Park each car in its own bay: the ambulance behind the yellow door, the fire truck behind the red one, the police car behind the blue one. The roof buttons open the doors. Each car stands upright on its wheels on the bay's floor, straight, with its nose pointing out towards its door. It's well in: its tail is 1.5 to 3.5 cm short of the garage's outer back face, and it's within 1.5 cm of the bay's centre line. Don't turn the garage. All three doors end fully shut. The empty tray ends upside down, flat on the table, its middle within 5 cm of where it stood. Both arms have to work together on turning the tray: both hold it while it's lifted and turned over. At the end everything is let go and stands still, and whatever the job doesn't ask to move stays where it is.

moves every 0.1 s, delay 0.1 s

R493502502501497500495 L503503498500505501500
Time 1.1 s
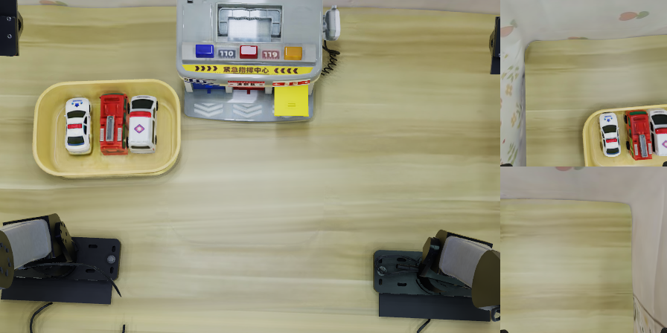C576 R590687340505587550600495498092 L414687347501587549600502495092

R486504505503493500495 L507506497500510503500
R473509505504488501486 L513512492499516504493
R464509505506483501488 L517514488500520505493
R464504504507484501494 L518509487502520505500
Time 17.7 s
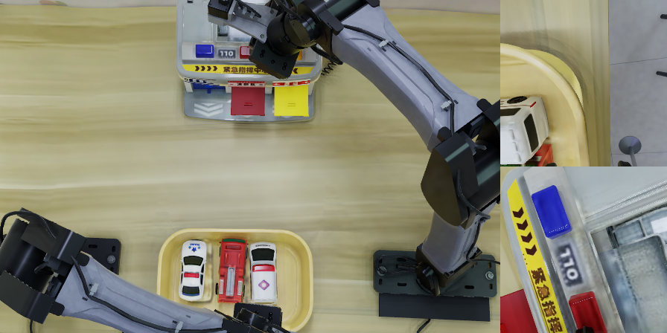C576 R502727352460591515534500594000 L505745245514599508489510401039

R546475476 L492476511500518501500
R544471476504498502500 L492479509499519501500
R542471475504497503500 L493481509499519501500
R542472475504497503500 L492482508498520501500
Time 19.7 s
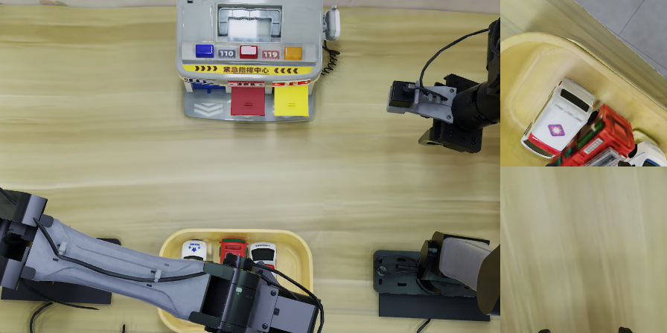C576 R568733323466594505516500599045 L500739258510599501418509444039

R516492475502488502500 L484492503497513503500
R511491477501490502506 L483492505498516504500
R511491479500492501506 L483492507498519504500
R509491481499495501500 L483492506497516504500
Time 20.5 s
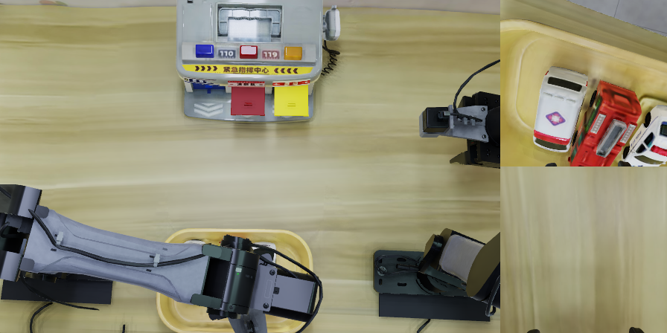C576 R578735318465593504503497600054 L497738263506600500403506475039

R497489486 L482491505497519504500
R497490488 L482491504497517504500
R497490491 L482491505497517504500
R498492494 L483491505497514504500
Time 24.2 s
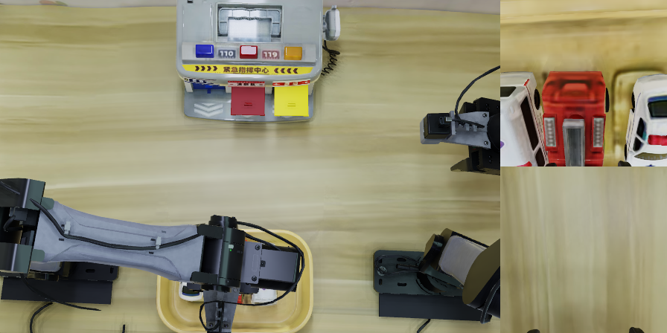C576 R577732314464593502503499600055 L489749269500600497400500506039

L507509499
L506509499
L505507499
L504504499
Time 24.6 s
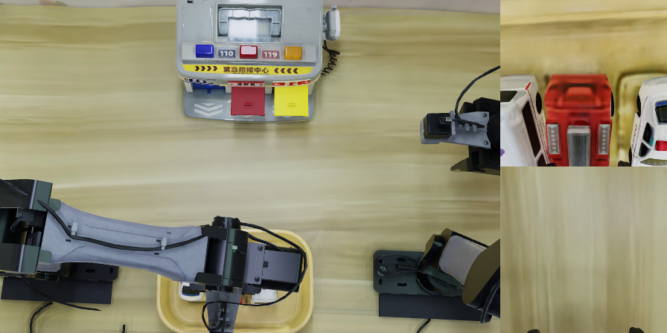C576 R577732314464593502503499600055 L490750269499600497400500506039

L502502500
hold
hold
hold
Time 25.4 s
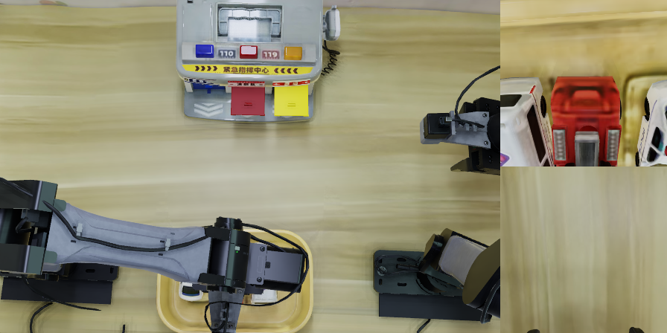C576 R577732314464593502503499600055 L491751269500600497400500507014

L499499500500500501489
L499499500500500501489
L499499500500500501489
L492490500500500504490
L485481500501500507490
L486458499501499506490
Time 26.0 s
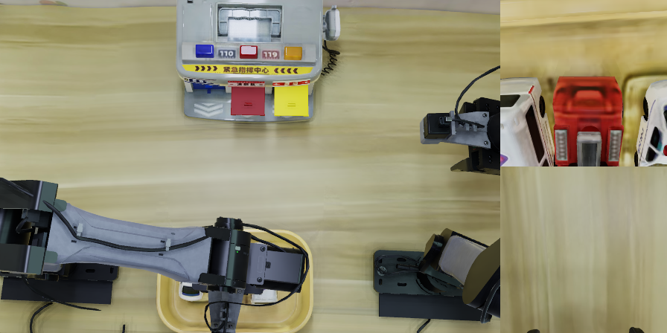C576 R577732314464593502503499600055 L490751269498600497400498507012

L492438497500499503490
L504440502500491498490
L509450508500483495490
L506469515500475497490
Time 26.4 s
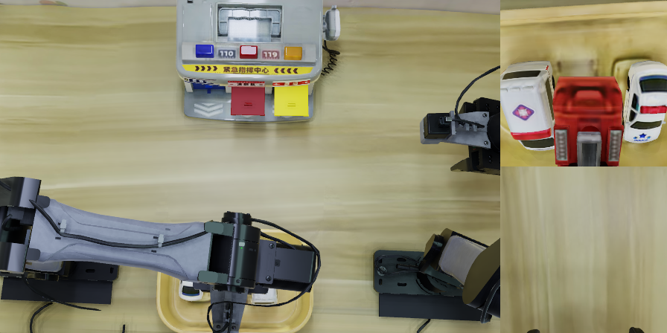C576 R577732314464593502503499600055 L492738268497600497400497504012

L505480521501471497490
L506487522501469498490
L507491521501469498490
L510492521501469498490
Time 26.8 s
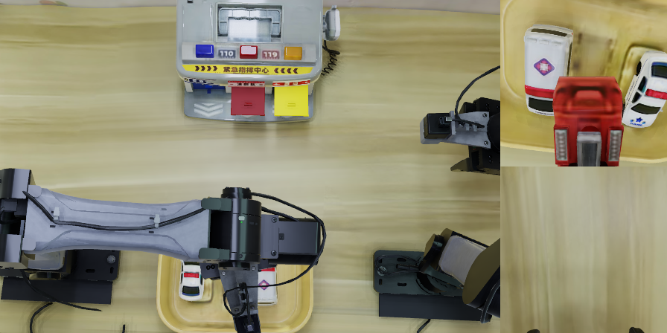C576 R577732314464593502503499600055 L494734274499600497402498479012

L511493522501469498490
L512494522501469498490
L512493522501469498490
L513493522501469497490
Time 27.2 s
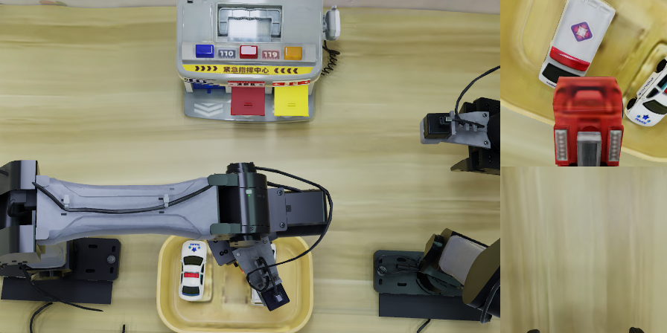C576 R577732314464593502503499600055 L497734281499600497412497453012

L513493522502469497490
L513493523502469497490
L514493523502469497490
L514494524502469497490
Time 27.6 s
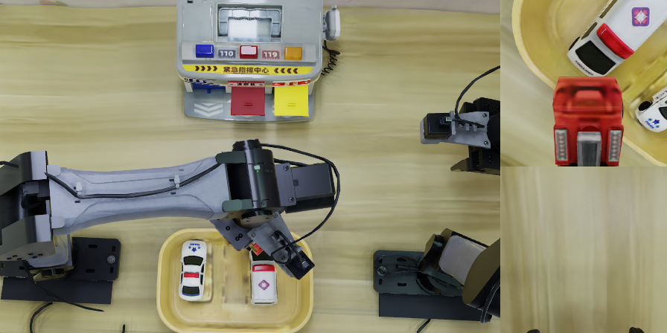C576 R577732314464593502503499600055 L499734287499600497428497430012

L514494524502469497490
L514494524502469497490
L514493524503469497490
L514493525503469498490
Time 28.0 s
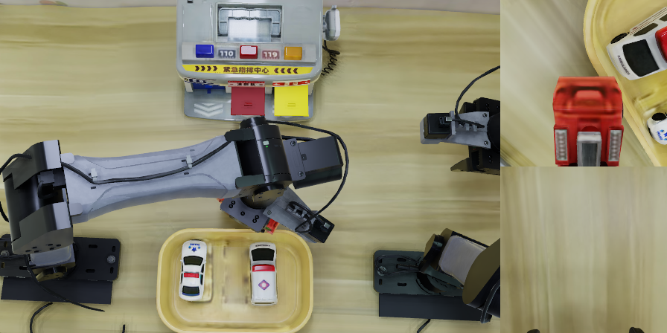C576 R577732314464593502503499600055 L503735294499600497451497413012

L513493525503469498490
L512494526503469498490
L511494526503469498490
L512497526503469498490
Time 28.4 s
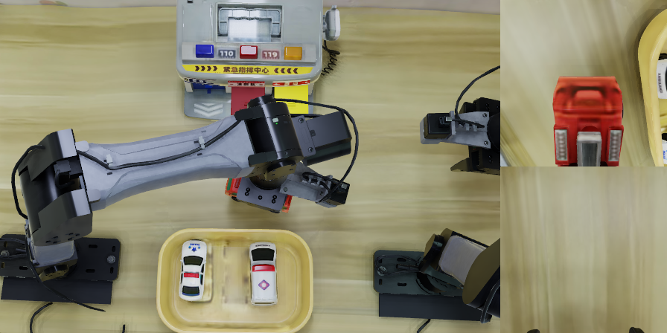C576 R577732314464593502503499600055 L507736301501600497476497403012

L514499527504470497490
L514510525504474497490
L515517524505478496490
L516515520505484495490
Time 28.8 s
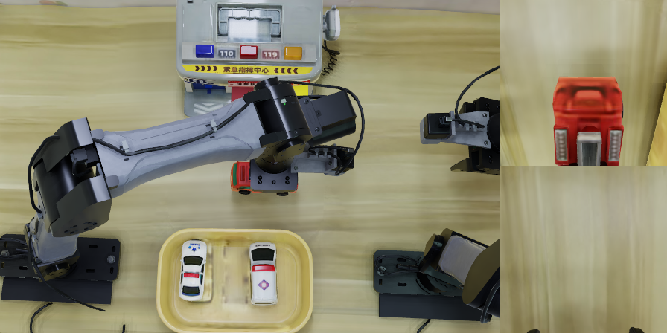C576 R577732314464593502503499600055 L509739307500600497501497400012

L512517515505489496490
L507517511505493497490
L505518509504495498490
L505516509505495498490
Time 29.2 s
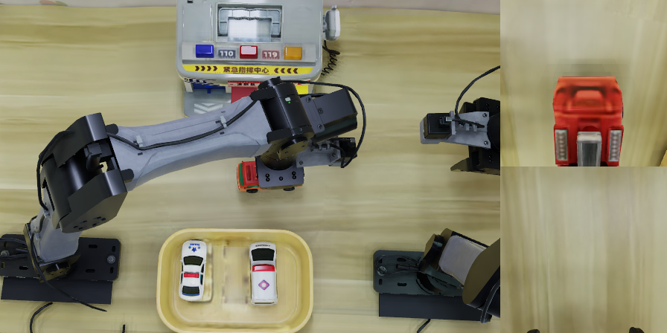C576 R577732314464593502503499600055 L511745309501600497509497400012

L506513509505496497490
L506509509505496497490
L505507508505496497490
L505507508504496498490
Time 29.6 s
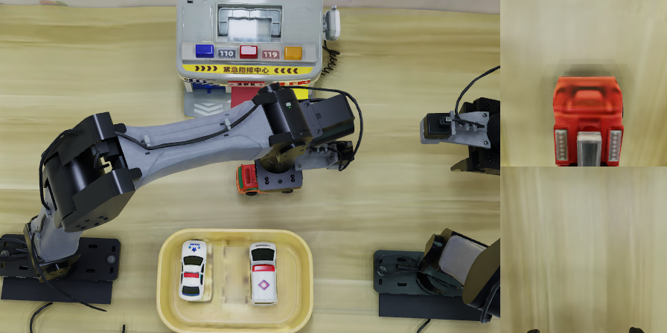C576 R577732314464593502503499600055 L511749309501600497510497401012

L503508507504496499490
L502509507504497499490
L502507507504497499490
L503504507504497499490
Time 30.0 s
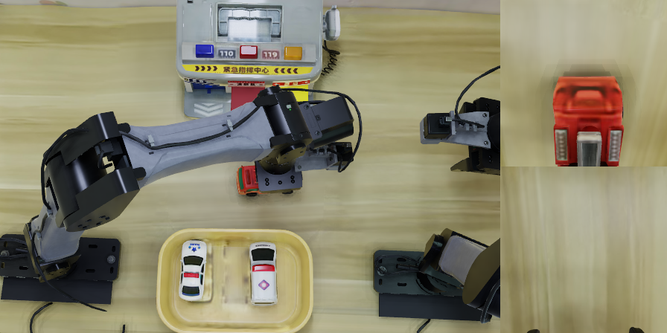C576 R577732314464593502503499600055 L511751309501600497510497401012

L504502508504497498490
L504501508504497498490
L504502508504497498490
L503502508504497498490
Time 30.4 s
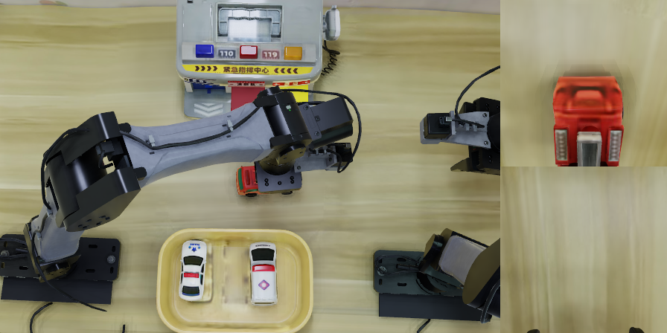C576 R577732314464593502503499600055 L511751309501600497510497401012

L503502507504497499490
L501502505503497499490
L500501505503498500490
L499501504
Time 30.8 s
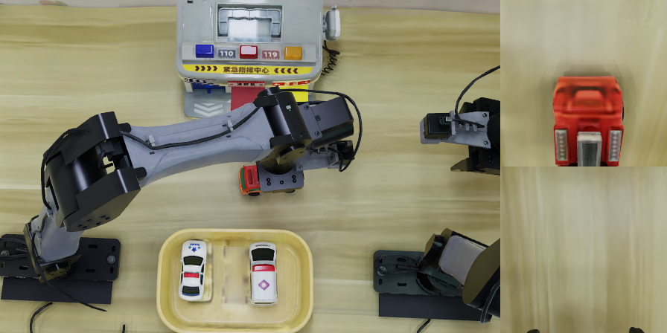C576 R577732314464593502503499600055 L512752310503600498512498401012

L497501503
L497501502
L496501501
L496501501
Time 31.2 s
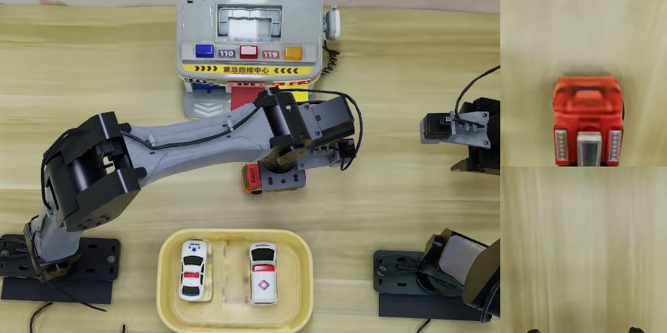C576 R577732314464593502503499600055 L512752310504600500513499401012

L497501501
L497501501
L497501500
L497501500
L497501500
L498501500
L498500500
L498500500
L498500500
L498500499
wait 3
L498500499500500501516
L498500499500500500516
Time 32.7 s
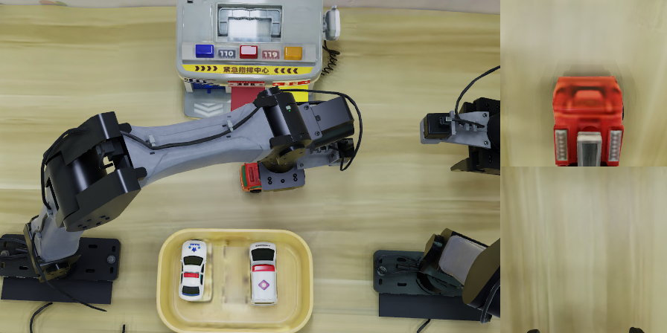C576 R577732314464593502503499600055 L512752311503600501513500401013

L499500499499500500514
L501500495
L502500495
L502500495
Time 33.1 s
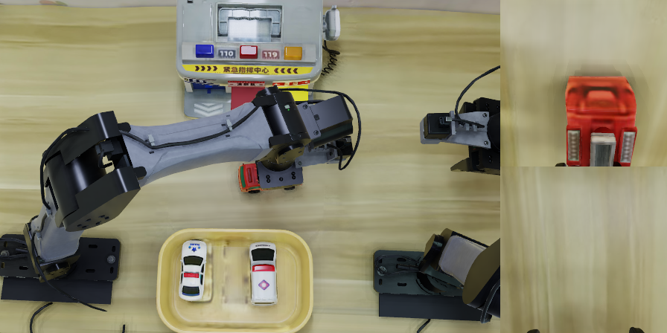C576 R577732314464593502503499600055 L511752312502600503513503401027

L503493495498501496515
L504485495498501493515
L508483497500502484519
L514480500502502477512
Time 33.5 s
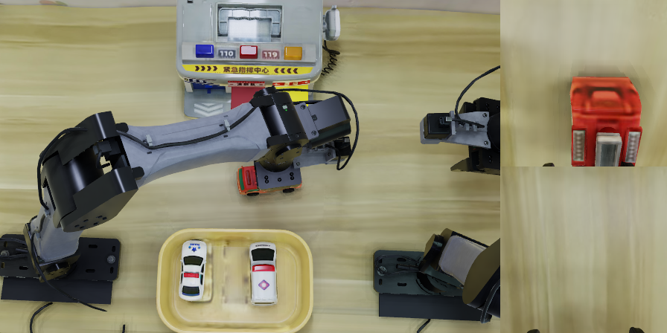C576 R577732314464593502503499600055 L510752311503600502513501401045

L514478503505502470517
L518474507507502466511
L519470509508503462513
L522467510509503460508
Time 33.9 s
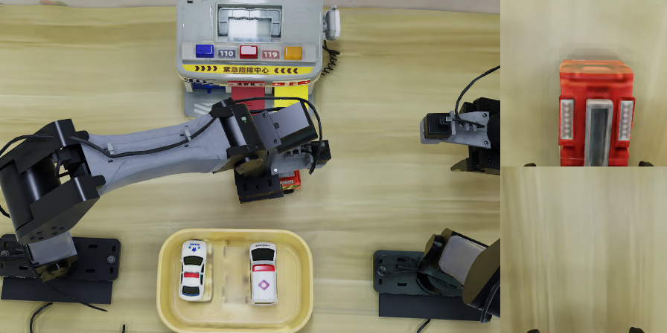C576 R577732314464593502503499600055 L506753309520598502515499401066

L522467509510504459509
L521467509511505459505
L521466509512505459505
L522464510513505458500
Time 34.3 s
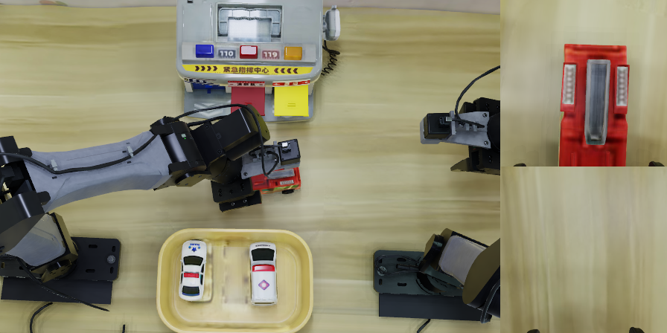C576 R577732314464593502503499600055 L502754308545589505516497401076

L521464510513505457500
L520462511514505457500
L518461511515504456500
L517458511516504455500
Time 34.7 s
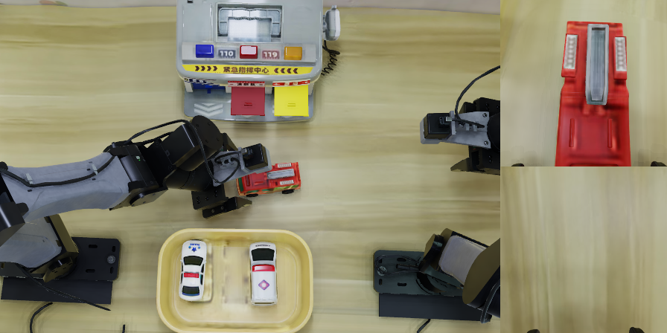C576 R577732314464593502503499600055 L498757308567574508516496401078

L517456511516504458500
L519456512515503461500
L519464511513503470500
L518470510511502476500
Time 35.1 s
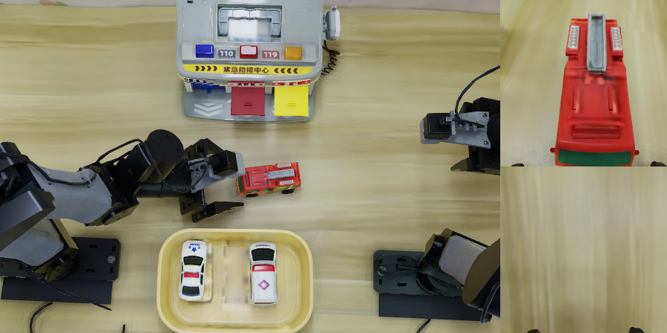C576 R577732314464593502503499600055 L495759308583555511515497401078

L517472510510502481500
L515475509509501484500
L514474509508501486500
L513478508507501488500
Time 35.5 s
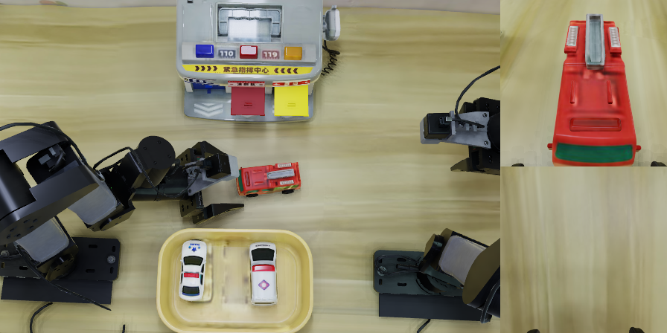C576 R577732314464593502503499600055 L496761308587548512514498401078

L512480508506501490500
L511485507505501492500
L510486507504501492500
L509488506504501493500
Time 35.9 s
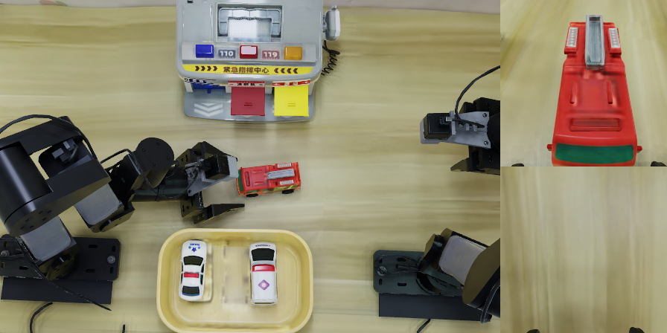C576 R577732314464593502503499600055 L496761308588546512514498401078

L508491506503501494500
L508491505503501495500
L507490505502500495500
L507490505502500496500
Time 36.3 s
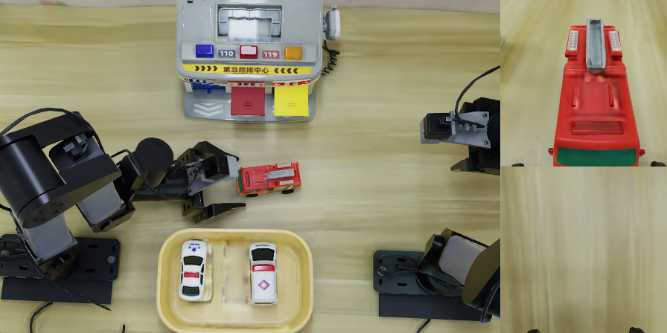C576 R577732314464593502503499600055 L497761308589544512514499401078

L507491504502500496500
L507491505502500496500
L507490505502500496500
L507491504502500496500
L506491504502501496500
L506491504503501496500
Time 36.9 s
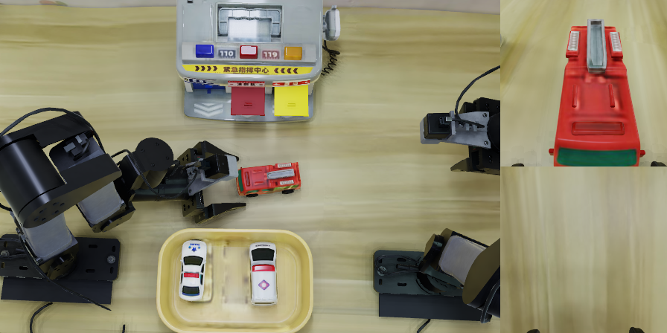C576 R577732314464593502503499600055 L497761308589544512514498401078

L506491504503501496500
L505492504502500497500
L504495503
L502497501
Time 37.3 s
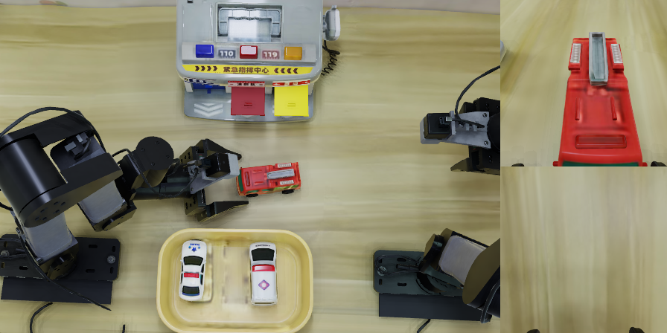C576 R577732314464593502503499600055 L498759309590541512514499401078

L501498501
hold
hold
L500499500501500500460
L500499500501500500460
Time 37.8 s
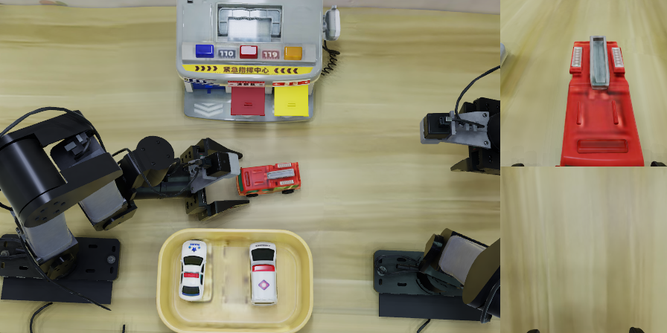C576 R577732314464593502503499600055 L498759309590541512514499401069

L500499500501500500460
L500499500501500500460
L500499501501500500460
L500499500501500500460
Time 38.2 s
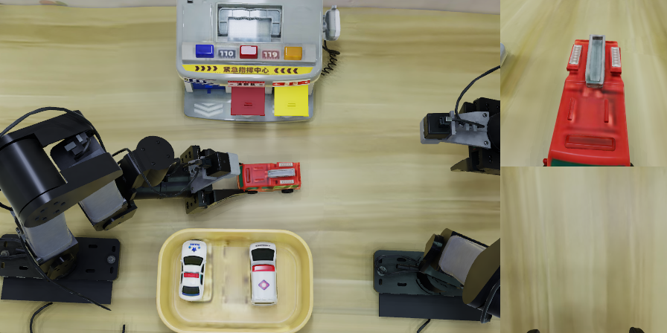C576 R577732314464593502503499600055 L498759309590541512514499401041

L500499500500500500460
L496502498498500503490
L493505495495500507490
L491498502495492509490
L490493510495484511490
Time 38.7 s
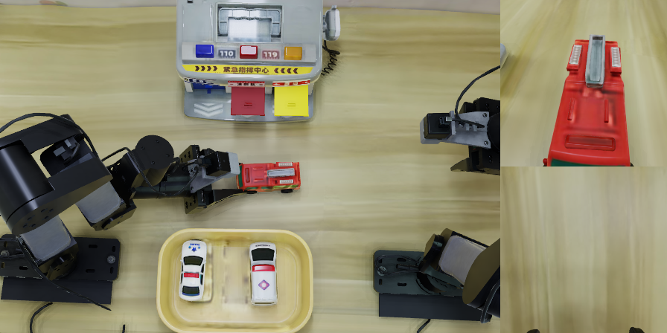C576 R577732315464593502503499600055 L498757309590542513514499401041

L490492516496476511490
L490497518495472512490
L489505517494469513490
L488505519494466512490
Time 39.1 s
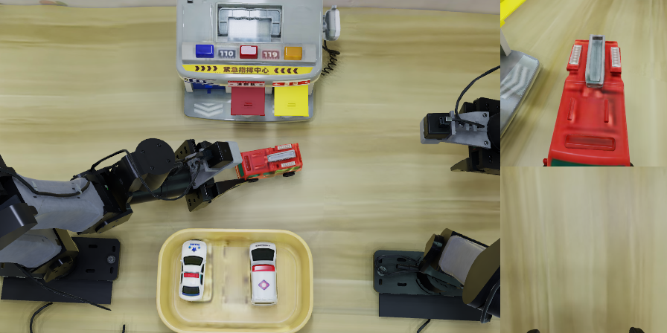C576 R577732315464593502503499600055 L498749312585545528531500405041

L489501518496465509490
L488498518497463507490
L488498516498463505490
L487498515499462504490
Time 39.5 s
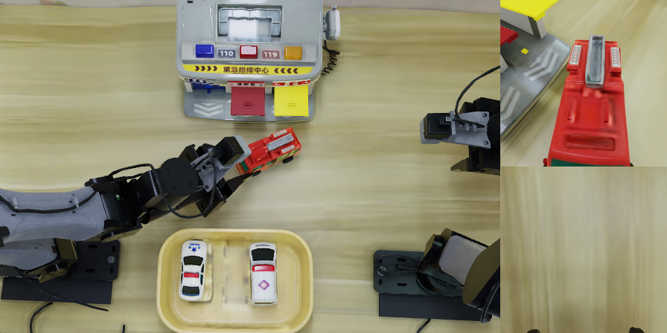C576 R577732315464593502503499600055 L498748314572552547555499416041

L485499514500462503490
L484502512500462504490
L482506510500463505490
L480507508501463505490
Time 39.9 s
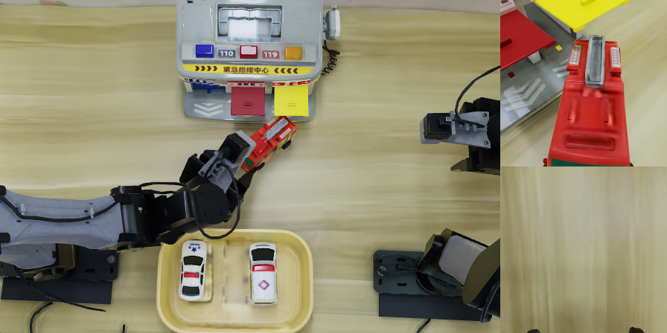C576 R577732315464593502503499600055 L500746315555554564577497436041

L479506506503464505490
L477506504504465506490
L476504503505466506490
L475502503506466506490
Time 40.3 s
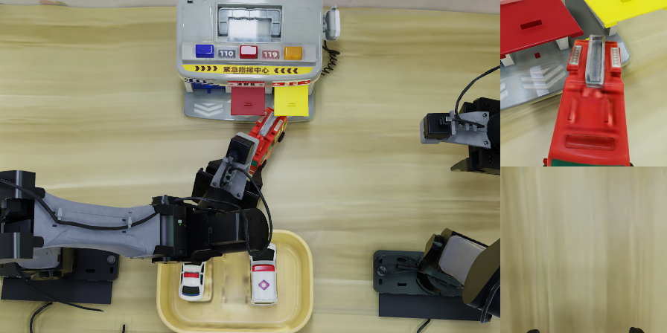C576 R577732315464593502503499600055 L501747314534556575592496461041

L476502502508468506490
L478502502509471507490
L476501503510479508490
L478499505509487509490
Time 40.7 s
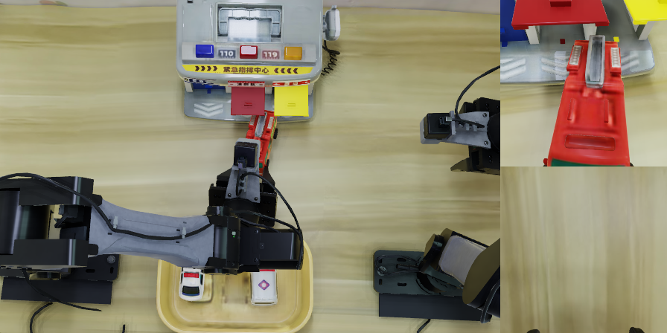C576 R577732315464593502503499600055 L502748313513557581599493489041

L481497505509493509490
L488496504509496510490
L493497504509497510490
L493498504509498510490
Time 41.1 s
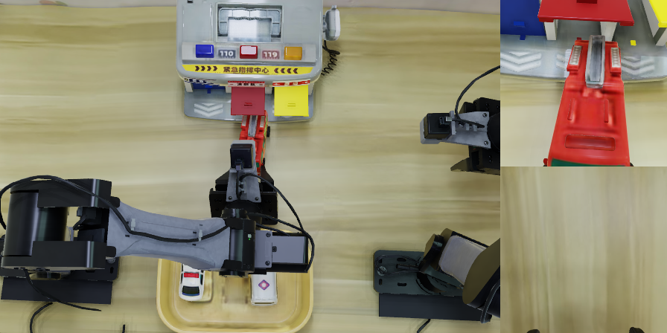C576 R577732315464593502503499600055 L501748313507557582600492497041

L491498504508499511490
L488498504508500511490
L488497504508500511490
L487498504508500511490
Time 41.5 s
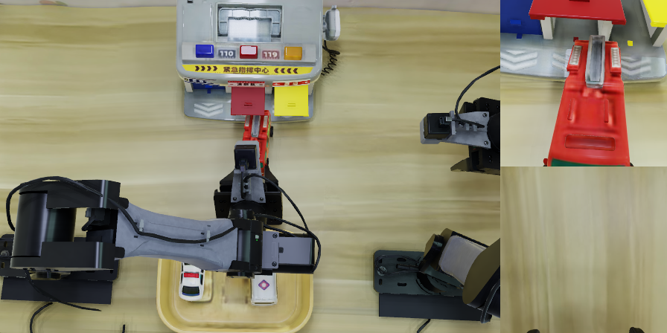C576 R577732315464593502503499600055 L502748313506557582600491499041

L487498504508500511490
L488497504508500511490
L489497503507500510490
L491496503506500507490
L493496502504500505490
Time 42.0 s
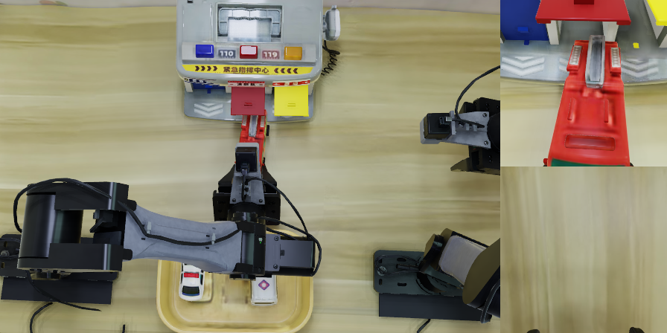C576 R577732315464593502503499600055 L501749314503553585600497498041

L495498502502500503490
L497500501
hold
hold
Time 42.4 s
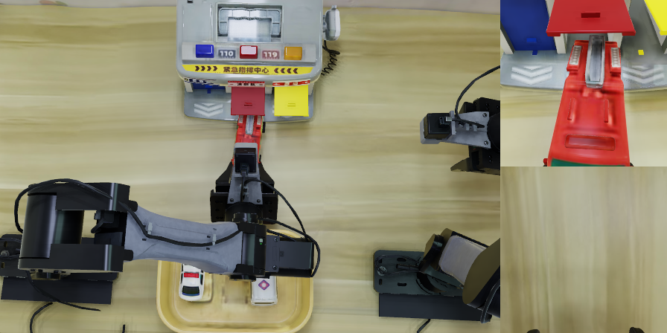C576 R577732315464593502503499600055 L499747314501550586600500498041

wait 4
L500502503501499500490
L500503507502497499490
L502506514504494499490
L504507519505493498490
L504503518505493497490
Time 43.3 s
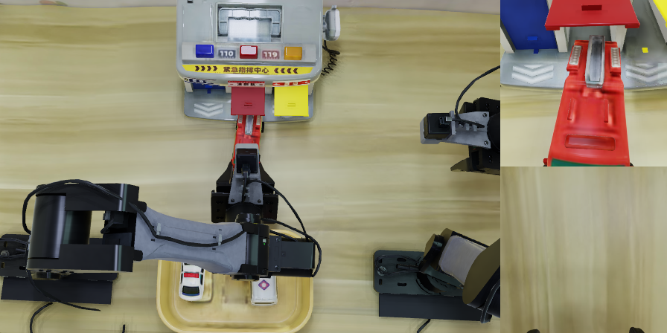C576 R577732315464593502503499600055 L499750315499549587600503500041

L504500516504495496490
L506498514503498495490
L506498513503499495490
L505499513502499496490
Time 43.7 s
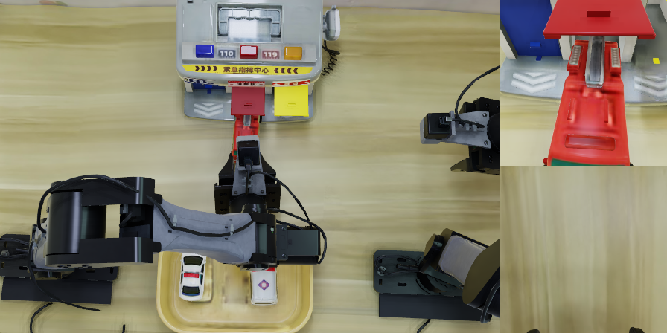C576 R577732315464593502503499600055 L499751320495547588600502505041

L503499510
L502500509
L501500509
L500500509
